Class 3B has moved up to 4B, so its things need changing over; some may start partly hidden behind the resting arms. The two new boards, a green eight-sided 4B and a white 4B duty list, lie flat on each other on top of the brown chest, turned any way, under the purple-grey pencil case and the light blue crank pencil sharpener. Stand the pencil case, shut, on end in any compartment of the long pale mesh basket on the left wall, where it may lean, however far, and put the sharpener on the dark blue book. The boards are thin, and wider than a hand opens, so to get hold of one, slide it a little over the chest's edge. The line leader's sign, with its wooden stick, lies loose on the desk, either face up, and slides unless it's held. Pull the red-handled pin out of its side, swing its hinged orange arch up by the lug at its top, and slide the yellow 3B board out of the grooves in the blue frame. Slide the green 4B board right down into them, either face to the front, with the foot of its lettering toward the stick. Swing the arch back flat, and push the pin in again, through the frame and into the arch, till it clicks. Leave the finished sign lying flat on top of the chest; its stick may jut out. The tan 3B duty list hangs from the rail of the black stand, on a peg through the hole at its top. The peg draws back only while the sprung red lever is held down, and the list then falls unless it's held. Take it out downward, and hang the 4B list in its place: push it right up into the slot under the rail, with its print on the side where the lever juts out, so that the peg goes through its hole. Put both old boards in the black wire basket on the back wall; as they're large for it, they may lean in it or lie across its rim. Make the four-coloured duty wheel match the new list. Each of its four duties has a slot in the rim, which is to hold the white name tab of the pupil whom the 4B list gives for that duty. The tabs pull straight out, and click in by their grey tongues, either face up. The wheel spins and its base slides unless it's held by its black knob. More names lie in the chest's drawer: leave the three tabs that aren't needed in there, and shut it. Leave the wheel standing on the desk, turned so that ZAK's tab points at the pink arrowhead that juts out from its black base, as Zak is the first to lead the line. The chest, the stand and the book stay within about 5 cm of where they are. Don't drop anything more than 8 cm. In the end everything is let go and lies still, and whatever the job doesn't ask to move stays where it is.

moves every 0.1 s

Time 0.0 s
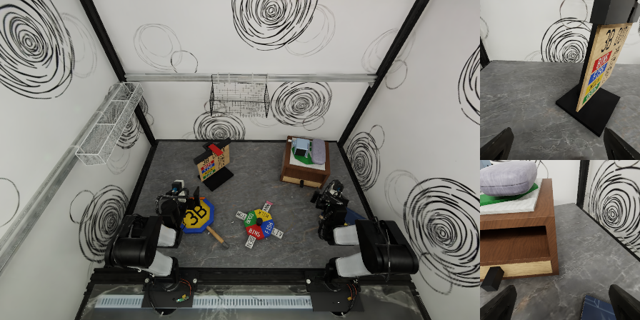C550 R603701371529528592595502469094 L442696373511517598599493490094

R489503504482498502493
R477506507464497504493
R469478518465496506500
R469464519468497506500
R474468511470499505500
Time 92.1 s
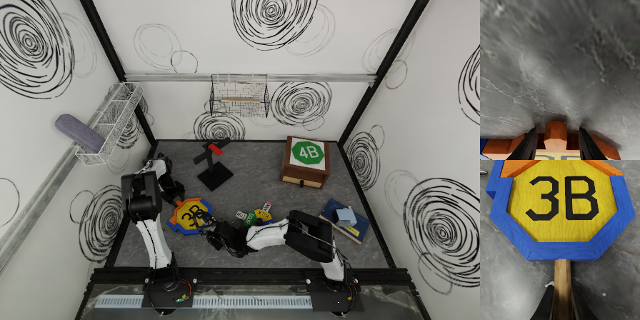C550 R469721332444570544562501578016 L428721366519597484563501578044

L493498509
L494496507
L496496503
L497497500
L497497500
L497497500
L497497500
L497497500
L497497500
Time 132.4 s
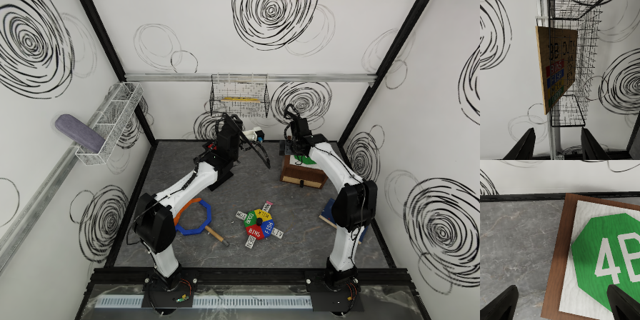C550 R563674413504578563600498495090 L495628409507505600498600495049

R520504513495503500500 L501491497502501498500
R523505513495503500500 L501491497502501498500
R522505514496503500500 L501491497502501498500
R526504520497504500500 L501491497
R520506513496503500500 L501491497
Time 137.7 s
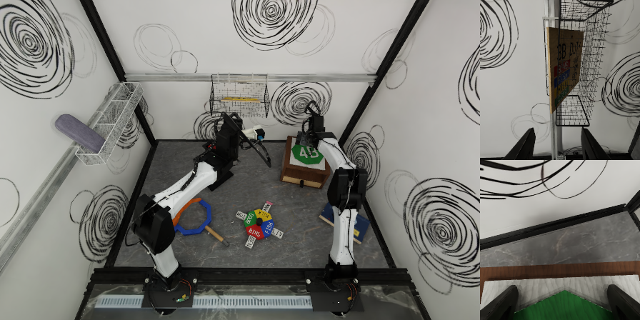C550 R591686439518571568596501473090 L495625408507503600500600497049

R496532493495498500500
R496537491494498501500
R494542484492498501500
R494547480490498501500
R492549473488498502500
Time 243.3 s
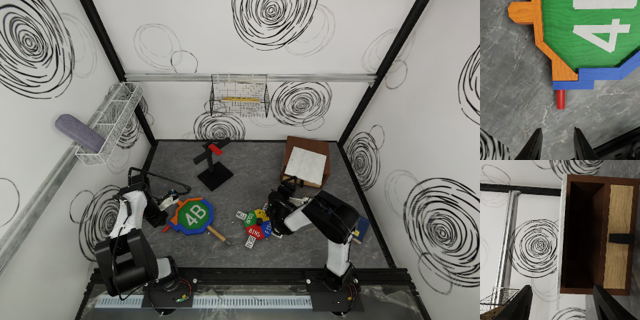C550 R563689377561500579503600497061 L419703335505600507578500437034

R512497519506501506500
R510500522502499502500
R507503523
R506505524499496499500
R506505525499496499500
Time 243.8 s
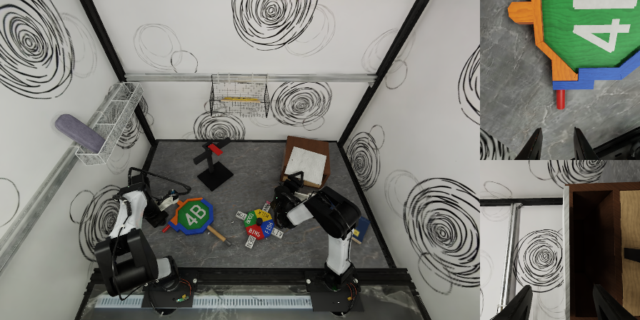C550 R570687383565499576499600502061 L419703335505600507578500437034

R501505520499495499500
R496504514498495499500
R493504509498495499500
R493504508498496499500
R493504507498496499500
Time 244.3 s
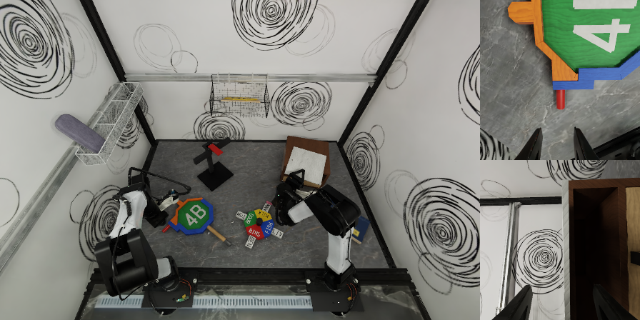C550 R571687385564499577499600502061 L419703335505600507578500437034

R493504507498496499500
R494505507498496499500
R494505506498496499500
R494505506498497499500
R494505506498497499500
R494505506498497499500
R494505506498497499500
R494505506498497499500
R494505506498497499500
R495505505498497498500
R496505504497498498500
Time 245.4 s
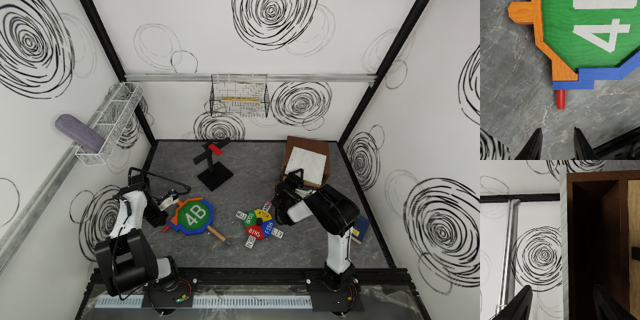C550 R570688387562499578499600502061 L419703335505600507578500437034

R498503502
R499501501
hold
hold
hold
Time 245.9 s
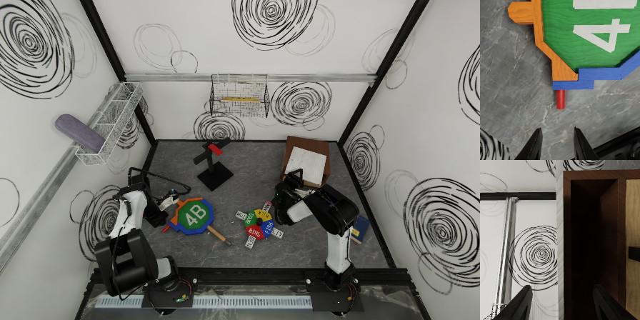C550 R570689387562500578500600500061 L419703335505600507578500437034

R500500501500499500460 L500500500500499500515
R499499501500499500460 L500500500500500500515
R500499500500499500460 L500500501501500501509
R500499500500500500479
R501499500500500500492
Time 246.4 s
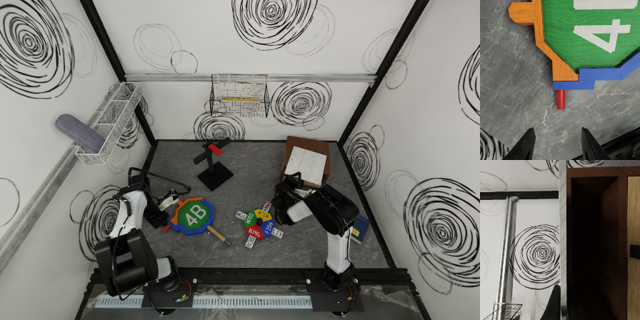C550 R570688387561500579499600501004 L419703335505600507578500437049

hold
hold
hold
hold
hold
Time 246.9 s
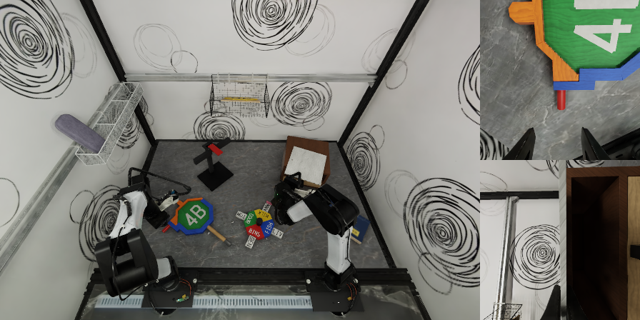C550 R570688387561500579499600501004 L419703335505600507578501437049

hold
hold
R498490495498500499497
R494478491497500498497
R489468488495497497497 L523490512512504488500
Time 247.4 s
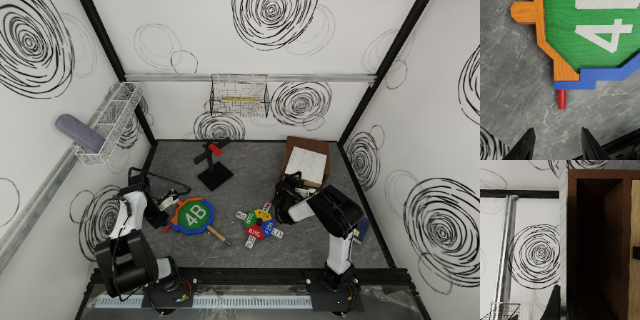C550 R569686387561501579501600497004 L419702336505600508578501438049

R485462486495495497497 L546480525524508476500
R470465489490480495497 L560471533533513470500
R457472493485467493497 L565466537537517468500
R451480496483458496497 L563465536538521470500
R450487495482454498497 L561463535539523471500
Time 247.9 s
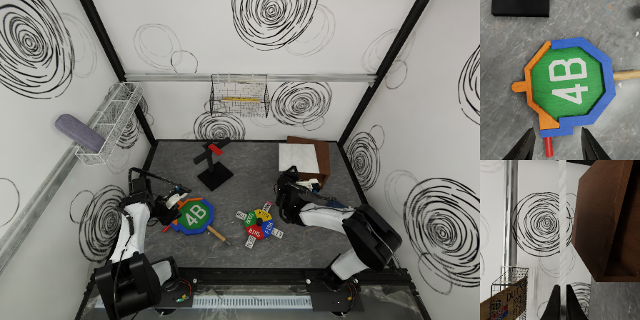C550 R558671383534510594508599486004 L438695344536585539570503429049

R451495494482454501497 L557460534541525474500
R452496493482454505497 L554457533543526476500
R456494492482455509497 L550454532545527479500
R457487489482456512497 L547451530547528481500
R458483485483457514497 L545448527549528483500
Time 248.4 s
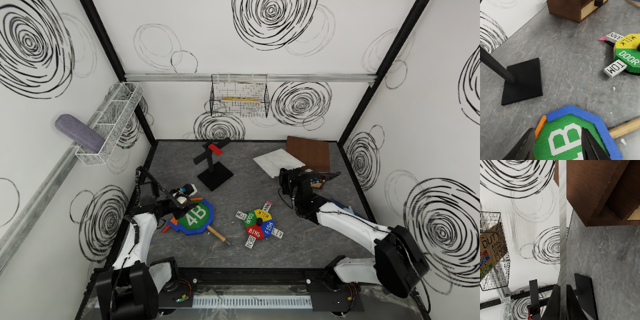C550 R545673380481537591515592465004 L456685354568549555551523417049

R459481481483458515497 L543445524551528485500
R462480478483459516497 L542444517551527486500
R464478475483460517497 L540442510552526487500
R466475474483460518497 L540456500544525488500
R466476474483460518497 L542470493536526488500
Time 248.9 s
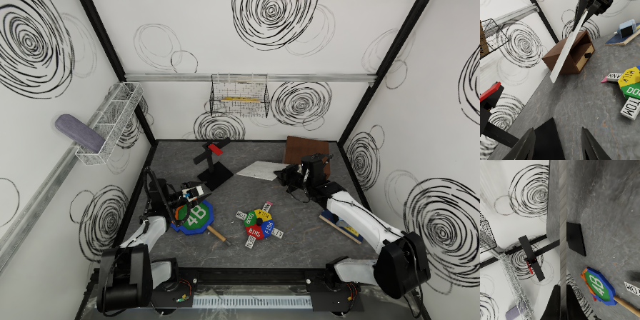C550 R536669374439551560516582446004 L470675359587511548535553423049

R468479475482461519497 L532479491527520491500
R470480475482461519497 L519481491520514494500
R471479477483463521497 L508478493516507497500
R471478479483464523497 L503480495513504499500
R472482486485467522497 L502489496508503500500
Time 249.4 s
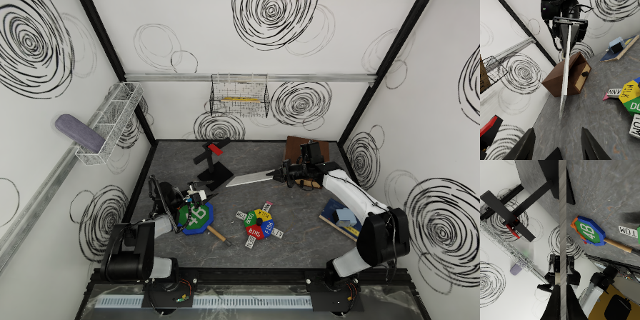C550 R527667368412546515523567430004 L476672358593498537530563429049

R473485493486470521497 L502492497505503500500
R482486496493479516497 L502494497504502500500
R490486494498487512497 L502495498503502500500
R495485492502492509497 L502495498503502500500
R496485496505495507497 L502495498503502500500
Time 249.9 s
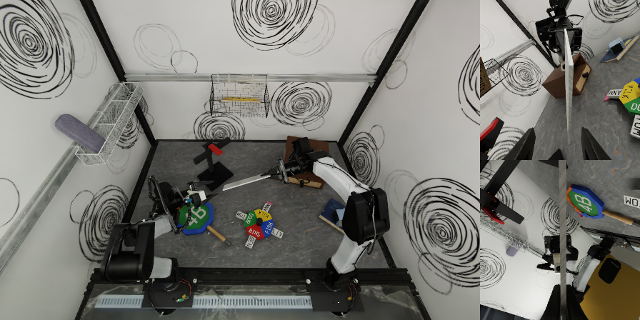C550 R522667367407535492529560425004 L476671358593498537530564429049

R497486499506496506497 L502495498503502500500
R497486501506497505497 L502495498503502500500
R497486501506497505497 L502495498503502500500
R496486502506497505497 L501496498503502500500
R496486502507497506497 L501496499
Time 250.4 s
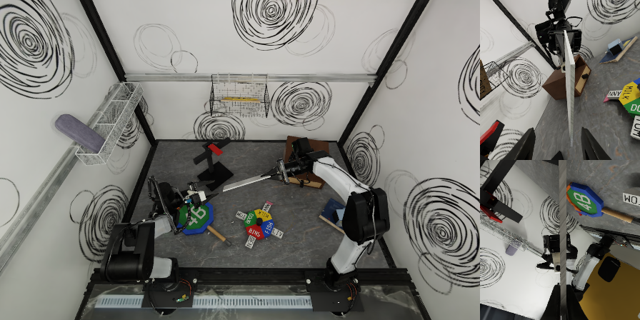C550 R522666366407535492529560425004 L477670357593497536529565430049

R496486503507497506497 L500497500
R496486503507497505497
R496487503507497505497
R496487503507497505497
R496487503507497505497 L500499502
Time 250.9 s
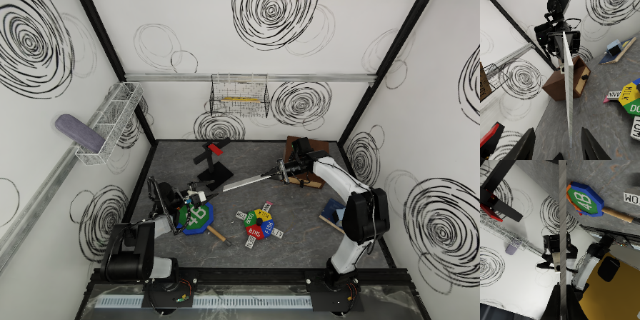C550 R522666366407534491529560425004 L477670357594497535528566430049

R497487503506497505497 L500499502
R497487503506498505497 L500499502
R496488503506498505497
R496488503506498505497 L500499502
R496489503506498505497
R496488503506498505497
R496488503506498505497
R496488503506498505497
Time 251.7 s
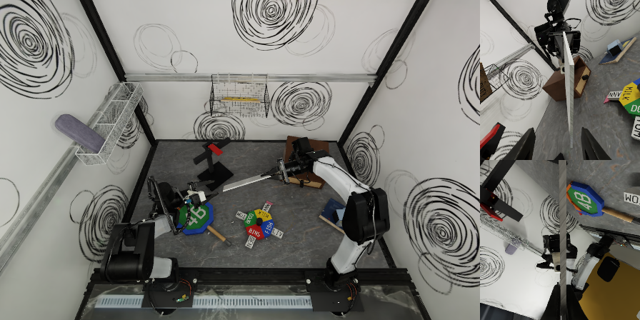C550 R522666366407535491529560426004 L477670357594497535528566431049

R496488503506498505497
R496488503506498505497
R497489502505498505497
R498491502504498504497
R498493501503499502497
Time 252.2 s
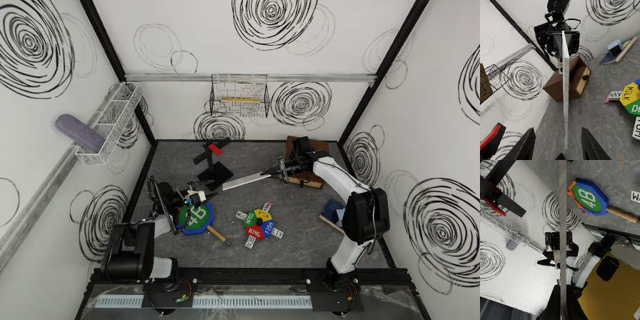C550 R522664367406532491528563428004 L477669357594496535528566431049

R499495501503499501497
R499496501
R499496501
R499496501 L509504504499500499500
R499496501 L517506507498500498500
R499496501 L515505507
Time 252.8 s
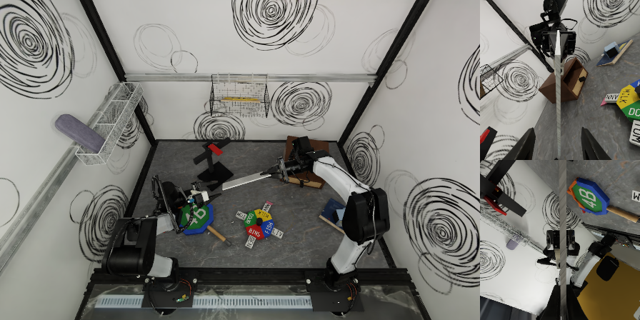C550 R522664367405531491528564428004 L481672357595497532526564428049

R499496501 L513501509500497498500
R499496501 L512496509501497498500
R499497501 L513497509501497498500
L511497508
L508497508501497499500
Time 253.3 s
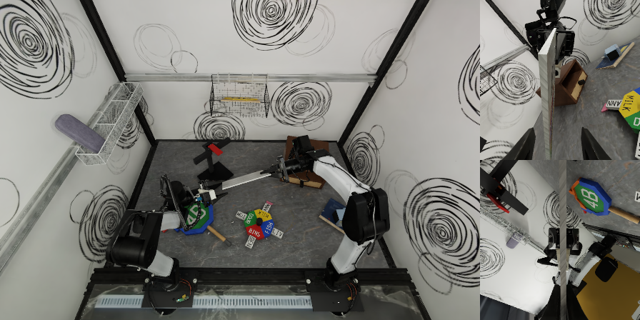C550 R522663367405531492528565430004 L487672359595496531527563427049

L507496508501497500500
L506497508501497500500
L504499506
L502501505
L500501504
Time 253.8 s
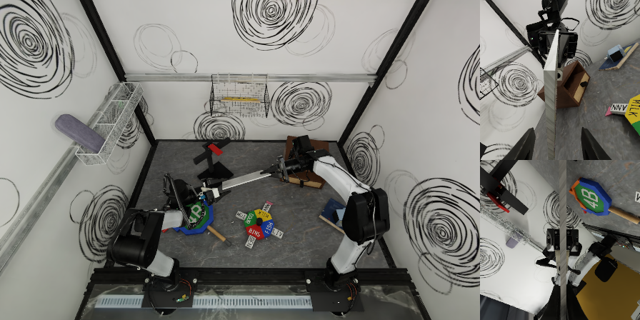C550 R522663367405531492528566430004 L489671360595495532528564428049

L499500504501498501500
L498499504
L498499503502498501500
L498499502502498501500
L498498502502498501500
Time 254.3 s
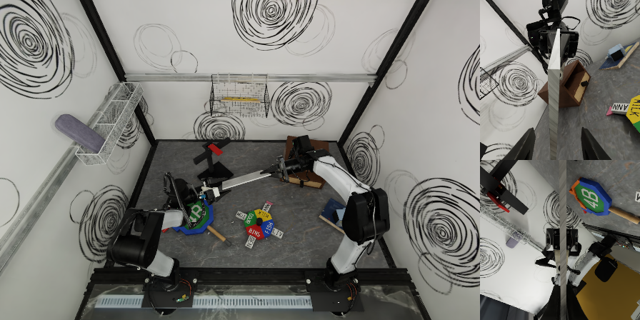C550 R522663367405531492528566430004 L489671361595496532528564428049

L498497502502497502500
L498497502502497501500
L497496501502498501500
L498496501503498501500
L498496500503498501500
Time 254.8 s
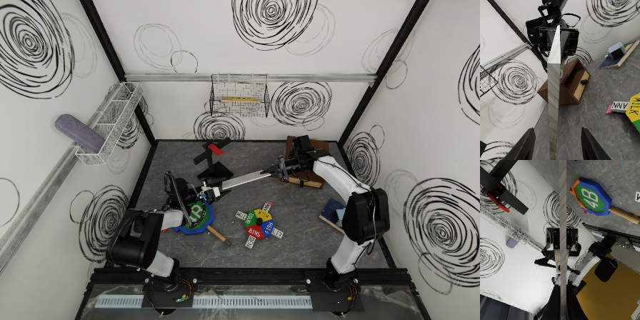C550 R522663367405531492528566430004 L489671361594497533527563428049

L498495500503498500500
L498495500503498500500
L498495501503498500500
L498495500503499500500
L498495500503499500500
L498495500503499500500
L498495500503499500500
L498495500503499500500
L498495500503499500500
L499496500
L499497500
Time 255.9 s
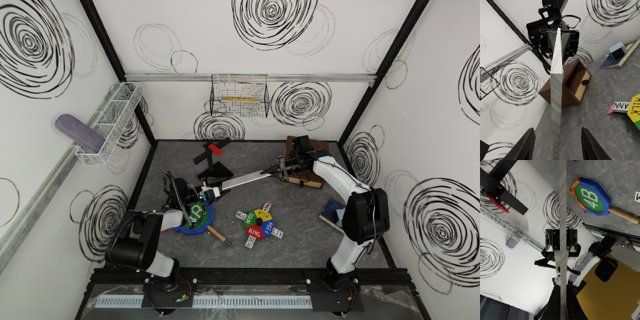C550 R522663367405531491528565430004 L489670361594496533528565429049

hold
hold
hold
L500499500501499500460
L500499500501499500460
L500500500500499500469
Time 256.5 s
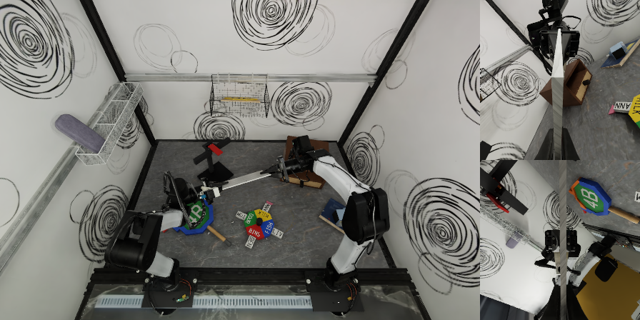C550 R522663367405531491528566430004 L489670361594496534528566430007

L499501501500499500490
hold
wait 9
R500501499499500500537
R500500499499500500537
R500501500499500500525
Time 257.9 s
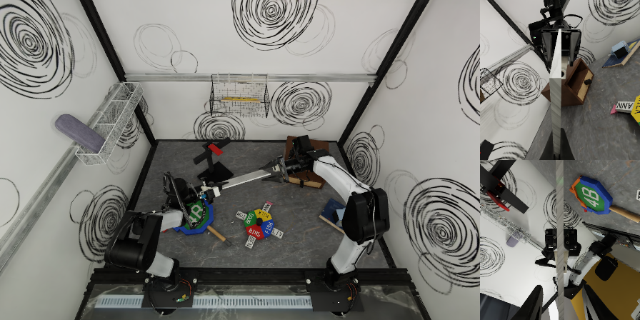C550 R521663367405530491527566430040 L489670361594496535529566431004

L501502498
R501502501 L501501498
R501502501 L501501498
R513501497499500498500
R526498494498499497500
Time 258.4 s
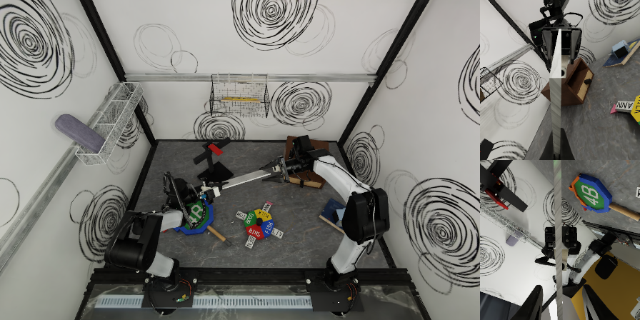C550 R523662367405530490528565430040 L489670361594496535529566430004

R535494500499500498500
R538491506500501499500
R525497501 L484513509486497496497
R512501495 L468525519473493493497
R492505499509496491500 L460535525464487489497
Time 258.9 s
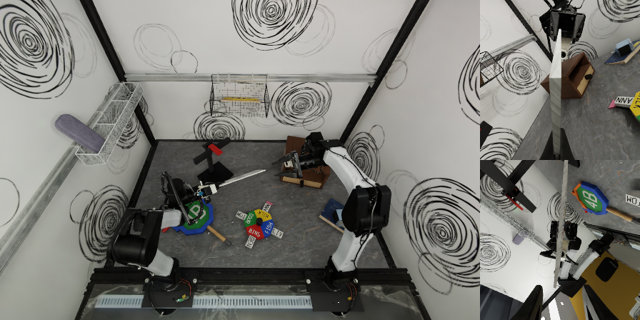C550 R534658370405530493526567431040 L483675365591498542536555424004

R478505509522493483500 L461537525462485487497
R467503518533491479500 L468533520464483485497
R465504524540492477500 L470529521467480485497
R468507528542494477500 L471525522472479486497
R470509532543495477500 L473523523477481487497
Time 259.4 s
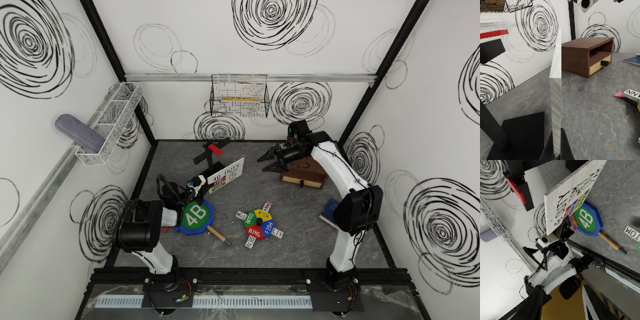C550 R519655373413549496548581466040 L470689373579508561560513421004

R470507535545495478500 L481519523484486491497
R470505536546496478500 L488514522491491493497
R470502537547496479500 L495506522497496496497
R470499538548496480500 L497501525502498497497
R469496540549496480500 L499498525504499498497
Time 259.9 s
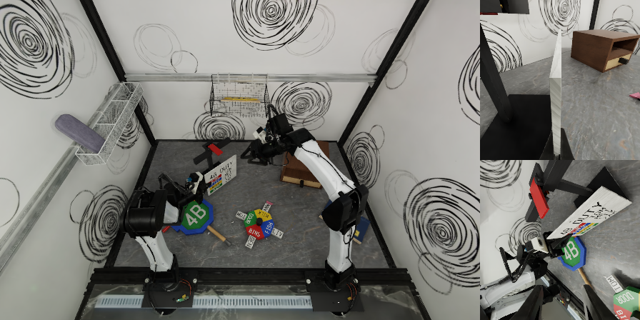C550 R504654381424564515565574515040 L467698381572514568568498427004

R469495540549496481500 L500498524505500499497
R469493540550496481500 L501496517504500499497
R469490540550497481500 L500492511504501499497
R468487541550498482500 L500490507505501500497
R466483541551498483500 L500489507505500500497
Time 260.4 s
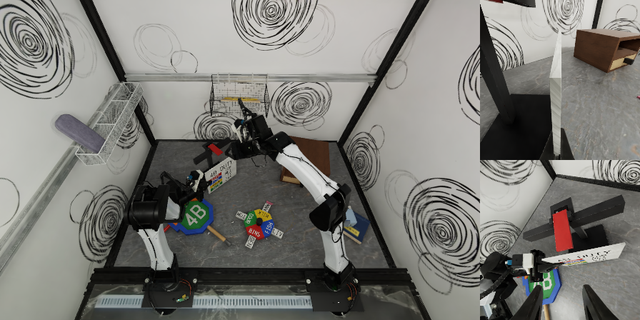C550 R489653388433563539572540557040 L466700384572514568569496427004

R465484537547499485500 L501489507505500500497
R463485533544499486500 L500489507505500500497
R476486527533502491500 L500489507505500500497
R490487522522504495500 L500489507505500500497
R502486519514506498500 L500489507505500500497
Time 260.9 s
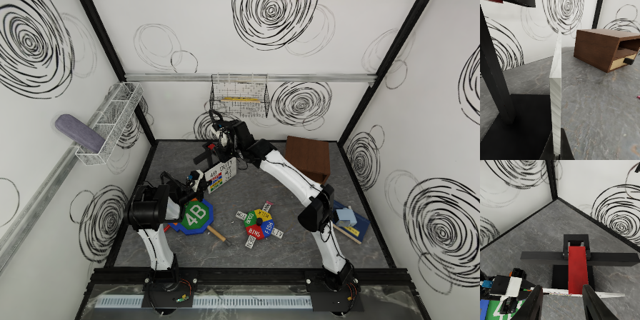C550 R476653393436555554568506573040 L466700384572514568569496427004

R505487517510507500500 L500489507505500500497
R505489516508507501500 L499489507505500500497
R504490514507507502500 L499490506505500500497
R504491514506506502500 L499492505505500500497
R504492513506506501500 L499494504504500501497
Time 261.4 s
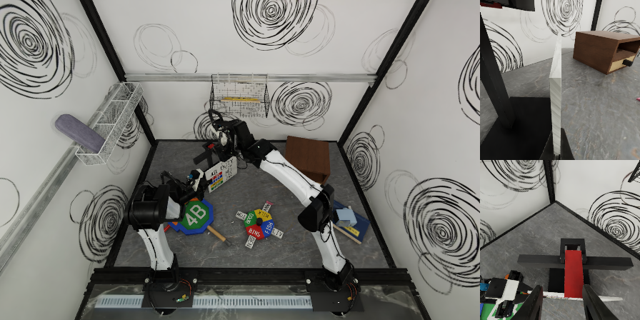C550 R476651394437553556568504573040 L467699385573513567568496427004

R504493512505506501500 L499494504504500501497
R504493512505506501500 L499493504504500501497
R504493512505506501500 L499493504504500501497
R504493513505506501500 L499494504504500501497
R504493512505506501500 L499494503504500501497
R504493512505506501500 L499493504504500501497
R504493513505506501500 L499494504504500501497
R504493512505506501500 L499494504504500501497
R504493512505506501500 L499493504504500501497
R504493512505506501500 L499494504504500501497
R504493512505506501500 L499494504504500501497
R504493512505507501500 L499494503504500501497
R504494511504506501500 L499494503504500501497
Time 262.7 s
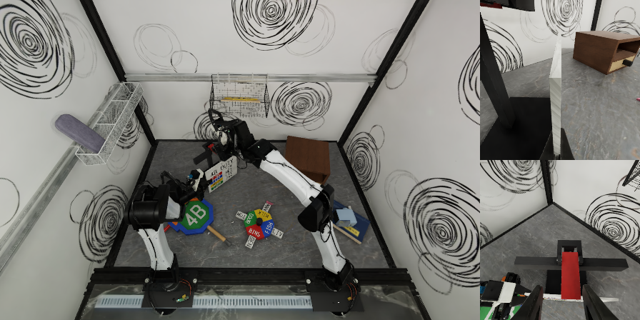C550 R476651395438552559570502572040 L467699385573513567568496427004

R503495509503504501500 L499494504504500501497
R502496507502503501500 L499494504504500501497
R501496506502503502500 L499493503504500501497
R501497506502503501500 L499494503504500501497
R502498506502503501500 L499494504504500501497
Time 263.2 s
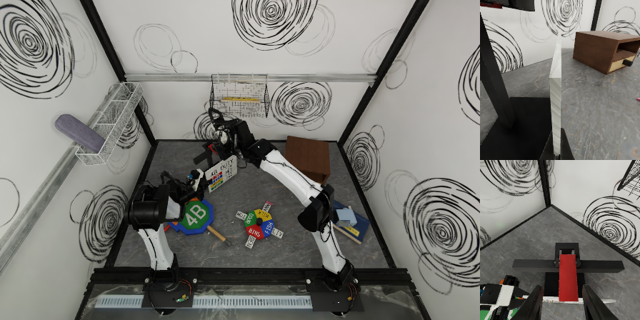C550 R477650396439551560570501571040 L467699385573513567568496427004

R502500505501503501500 L499493504504500501497
R502499505 L499494504504500501497
R502500505 L499494503504500501497
R502501505 L499494503504500501497
R502501505 L499494503504500501497
R502500505501502501461 L494491509504499501497
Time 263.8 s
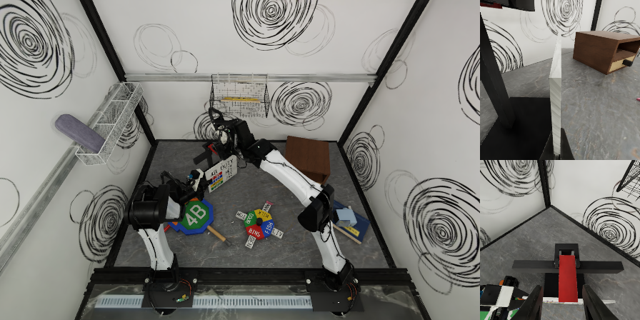C550 R476650396439551560571501571029 L467699385573513567568496427004

R502500504501502501461 L489489514504499501497
R502501505501502500483 L484489519504499501497
R502501504 L480495519
R502502504 L484504513
R502502504 L489511509495502500497
